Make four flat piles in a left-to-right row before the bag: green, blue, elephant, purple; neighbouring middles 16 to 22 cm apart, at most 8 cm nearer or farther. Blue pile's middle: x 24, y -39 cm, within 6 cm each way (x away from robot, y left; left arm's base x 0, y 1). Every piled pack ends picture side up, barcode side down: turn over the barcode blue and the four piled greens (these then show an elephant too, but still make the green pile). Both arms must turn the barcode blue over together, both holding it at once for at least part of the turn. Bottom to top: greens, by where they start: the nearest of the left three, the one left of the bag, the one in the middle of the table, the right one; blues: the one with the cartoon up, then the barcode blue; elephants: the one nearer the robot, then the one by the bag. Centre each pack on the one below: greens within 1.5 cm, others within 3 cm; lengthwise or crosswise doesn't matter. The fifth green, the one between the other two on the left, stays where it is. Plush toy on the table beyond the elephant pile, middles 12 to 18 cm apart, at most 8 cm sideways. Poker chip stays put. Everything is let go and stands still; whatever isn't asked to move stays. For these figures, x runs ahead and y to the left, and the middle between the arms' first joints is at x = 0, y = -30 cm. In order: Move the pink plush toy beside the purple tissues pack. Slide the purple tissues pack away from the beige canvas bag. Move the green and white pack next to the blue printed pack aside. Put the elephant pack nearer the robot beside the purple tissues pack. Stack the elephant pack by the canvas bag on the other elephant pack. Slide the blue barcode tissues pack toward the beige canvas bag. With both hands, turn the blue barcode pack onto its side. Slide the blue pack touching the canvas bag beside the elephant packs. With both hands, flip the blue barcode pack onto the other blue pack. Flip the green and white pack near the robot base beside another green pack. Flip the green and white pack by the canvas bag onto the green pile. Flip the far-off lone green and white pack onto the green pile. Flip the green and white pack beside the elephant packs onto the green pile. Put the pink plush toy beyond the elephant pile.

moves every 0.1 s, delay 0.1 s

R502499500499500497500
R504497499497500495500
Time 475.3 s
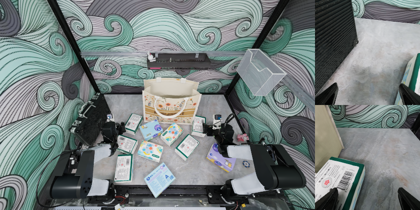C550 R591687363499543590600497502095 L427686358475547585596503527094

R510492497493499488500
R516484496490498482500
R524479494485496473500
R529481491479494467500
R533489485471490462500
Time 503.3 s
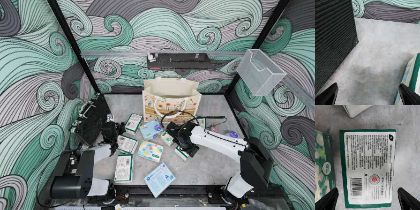C550 R544688320522596516572495431094 L427686358475547585596503527094

R499493497
R499493497
R499493497
R499493497
R499493497
R500494498
R500497498
hold
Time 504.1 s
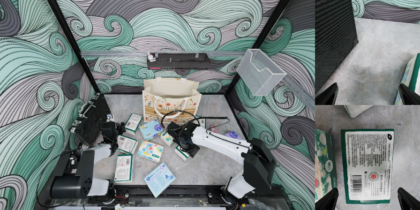C550 R544686319520596518573498431094 L427686358475547585596503527094

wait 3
R500503500
R500506501
R500510502
R499513504
R499519507
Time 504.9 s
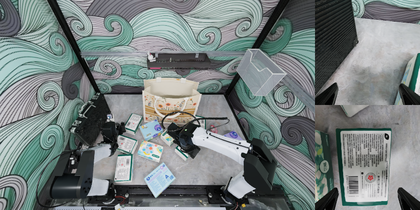C550 R545688318521596517573496432094 L427686358475547585596503527094

R500523509
R501527511
R501530511
R502528511
R504527508
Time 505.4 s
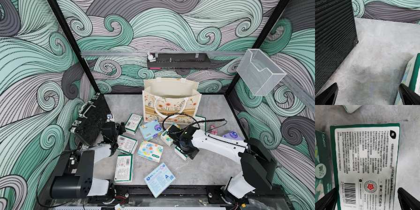C550 R544694321517596521573503432094 L427686358475547585596503527094

R507524502496499496460
R510521498495499495460
R512520495494499495460
R512520495494499495460
R511520495494499495460
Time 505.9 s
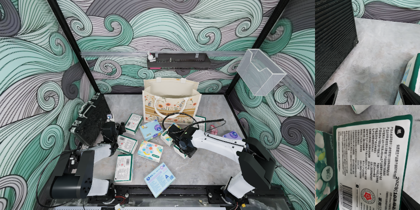C550 R543695322515596524573506432087 L427686358475547585596503527094

R511520495493499494490
R511520495493499494490
R511520496493499494490
R511520496493499494490
R511515496493499494490
R511511495493499494490
R511490495493499494490
R511470495493499494490
R512454498494499495490
R508444503497499498490
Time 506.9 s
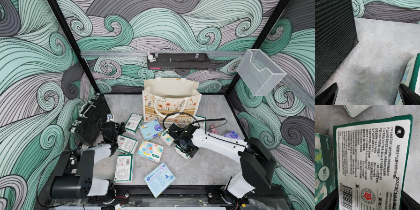C550 R545689321520596519573499432087 L427686358475547585596503527094

R515446506497498500490
R523451507496497500490
R534455512495495500490
R538456517495493501490
R543455525496490502490
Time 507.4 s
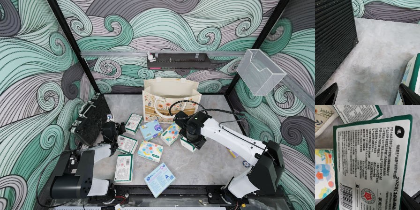C550 R554671326520596517572497431087 L427686358475547585596503527094

R545455531496488503490
R549460538497486503490
R551466542497484503490
R552483549496483502490
R551497555496482502490
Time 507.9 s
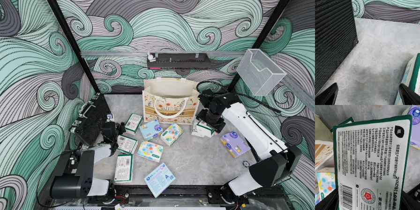C550 R577655342517597517576499435087 L427686358475547585596503527094

R550512562498481502490
R548520567500481502490
R545527572504481502490
R543532577507482502490
R539537575508483502490
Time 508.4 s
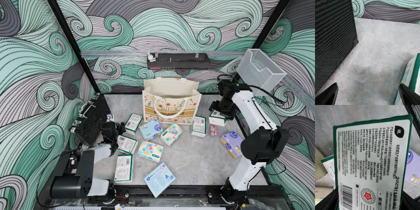C550 R599664362515598511584493446087 L427686358475547585596503527094

R536539574509485501490
R530539568510487501490
R526538563510488500490
R518535551510490500490
R513532542510492501490
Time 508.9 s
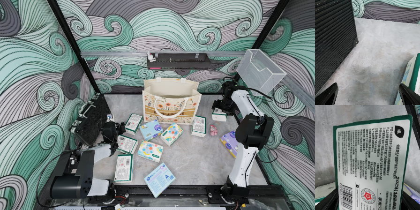C550 R613683381514598514589493455087 L427686358475547585596503527094

R507523532509494501490
R504519524507496502490
R502515519506497502490
R501513516505497502490
R501510514504498502490
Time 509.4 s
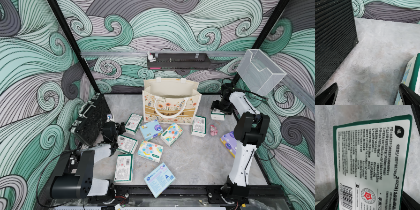C550 R613688385514597518590495458087 L427686358475547585596503527094

R502508514504498502490
R502507514504498502490
R502507513504498502490
R502507513504498502490
R502507513504498502490
R502507513504498502490
R502507513504498502490
R501507511503498502490
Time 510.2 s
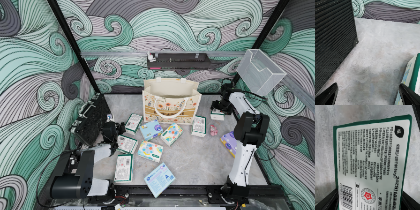C550 R613688387514597520591495458087 L427686358475547585596503527094

R501507509502498502490
R501507508502499502490
R501506508502499502490
R501506508502499502490
R501506508502499502490
R501506508
R501506508
R501505508
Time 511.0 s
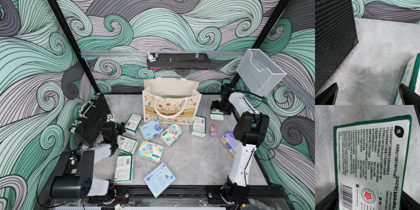C550 R613688387513597520591496459087 L427686358475547585596503527094

R501504507
R501501506
R500498506
R500497506
R501497505
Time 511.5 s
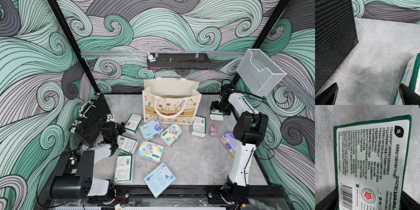C550 R613690388512597520591497459087 L427686358475547585596503527094

R501497505
R501501506
R501504506
R501509507
R500515507
R500520505
R500523504
R500522503
